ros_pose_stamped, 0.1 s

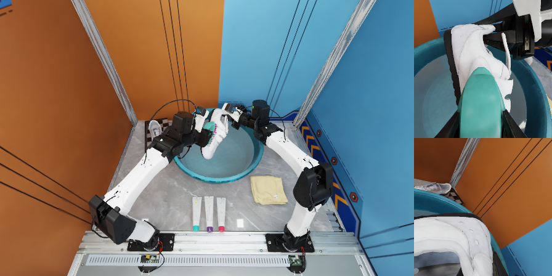R 491 -24 327, 62 76 -19, 71 -44 55, 22. L 366 59 331, 66 -57 -49, -58 -80 16, 43. Camera -124 57 882, 64 1 -77, 1 -100 0
right_pose: {position: {x: 0.4914, y: -0.0241, z: 0.3274}, orientation: {x: -0.571, y: -0.520, z: -0.628, w: 0.093}}
right_gripper: {position: 0.0219}
left_pose: {position: {x: 0.3660, y: 0.0585, z: 0.3306}, orientation: {x: 0.833, y: -0.227, z: 0.455, w: 0.219}}
left_gripper: {position: 0.0434}

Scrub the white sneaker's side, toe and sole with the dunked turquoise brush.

right_pose: {position: {x: 0.4914, y: -0.0241, z: 0.3277}, orientation: {x: -0.570, y: -0.521, z: -0.629, w: 0.093}}
right_gripper: {position: 0.0000}
left_pose: {position: {x: 0.4024, y: 0.0472, z: 0.3328}, orientation: {x: 0.847, y: -0.223, z: 0.433, w: 0.213}}
left_gripper: {position: 0.0000}
